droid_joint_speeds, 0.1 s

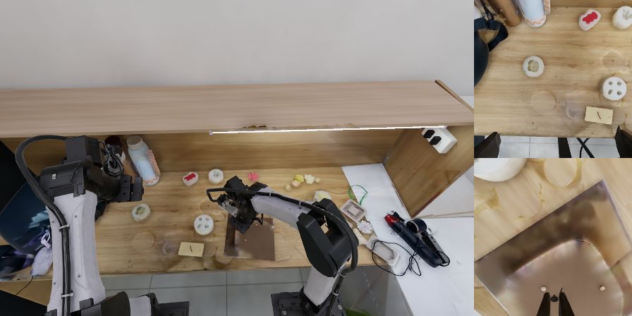R joints 35 98 66 -47 -1 -14, 276 -46 73, 14 13 -98, 76 -65 2, 6. L joints 13 77 100 -84 7 12, 274 291 327, 50 1 -86, 0 -100 -1, 92. Camera -127 -5 864, 69 -5 -72, -7 -100 0

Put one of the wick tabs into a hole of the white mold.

[0.22, 0.24, 0.26, 0.25, 0.03, 0.21, 0.98, 0.00, 0.00, 0.00, 0.00, 0.00, 0.00, 0.00]
